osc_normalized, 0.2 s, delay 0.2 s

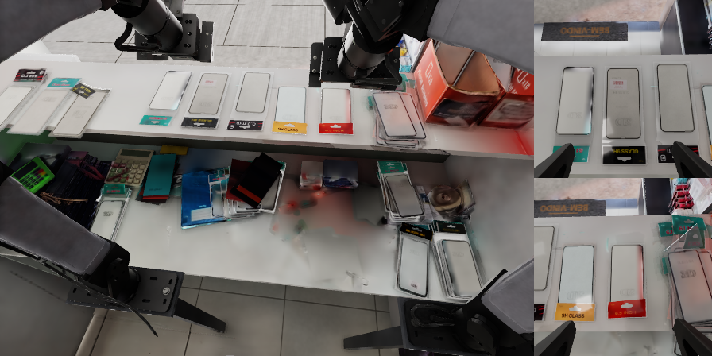R 362 -79 481, 61 1 -79, 0 -100 -1, 91. L 404 230 491, 59 0 -80, 0 -100 0, 91. Camera -71 0 804, 53 10 -84, 12 -99 -5

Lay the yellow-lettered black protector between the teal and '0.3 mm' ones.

[0.000, 0.000, 0.000, 0.000, 0.000, 0.000, -0.99, -0.001, -0.003, 0.006, 0.000, 0.000, 0.000, -1.00]
